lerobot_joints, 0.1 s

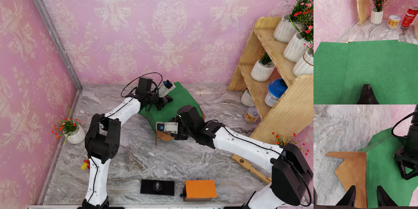R joints 44 91 67 -16 3 -54, 338 5 168, 57 47 -67, 79 -7 61, 34. L joints -21 124 99 -12 39 26, 501 -2 157, 34 -82 -47, -92 -39 1, 0. Camera -117 69 891, 62 0 -78, 0 -100 0
{"right_j1.pos": 43.8, "right_j2.pos": 91.4, "right_j3.pos": 66.8, "right_j4.pos": -16.3, "right_j5.pos": 3.1, "right_j6.pos": -53.6, "right_grip.pos": 36, "left_j1.pos": -21.0, "left_j2.pos": 124.1, "left_j3.pos": 98.7, "left_j4.pos": -11.7, "left_j5.pos": 39.2, "left_j6.pos": 26.1, "left_grip.pos": 0}

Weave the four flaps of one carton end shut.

{"right_j1.pos": 43.9, "right_j2.pos": 94.1, "right_j3.pos": 67.7, "right_j4.pos": -14.2, "right_j5.pos": 4.7, "right_j6.pos": -54.4, "right_grip.pos": 37, "left_j1.pos": -20.8, "left_j2.pos": 125.2, "left_j3.pos": 97.6, "left_j4.pos": -14.6, "left_j5.pos": 37.6, "left_j6.pos": 25.9, "left_grip.pos": 0}
